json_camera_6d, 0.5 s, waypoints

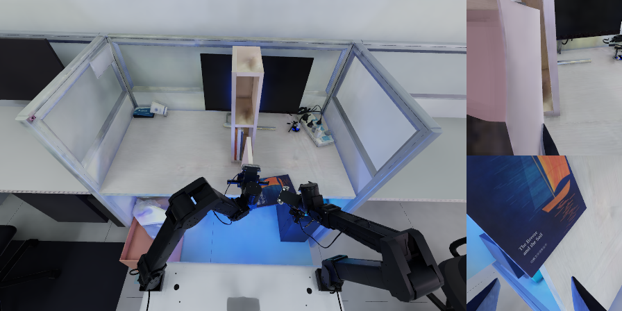R 278 185 894, -2 -2 100, 37 -93 -1, 62. L 62 61 911, 1 -68 73, 100 5 4, 21. Camera 863, 2 -64 -77
{"right": {"position": [0.278, 0.185, 0.894], "rotation": [-0.928, -0.371, -0.028, 0.371, -0.928, -0.009], "gripper": 0.062}, "left": {"position": [0.062, 0.061, 0.911], "rotation": [0.066, -0.729, -0.681, 0.998, 0.053, 0.040], "gripper": 0.021}}

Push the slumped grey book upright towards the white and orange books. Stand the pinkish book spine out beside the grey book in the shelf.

{"right": {"position": [0.231, 0.206, 0.883], "rotation": [-0.993, 0.008, -0.121, 0.017, -0.978, -0.206], "gripper": 0.062}, "left": {"position": [0.064, 0.002, 0.937], "rotation": [0.023, -0.705, -0.709, 1.000, 0.020, 0.013], "gripper": 0.000}}
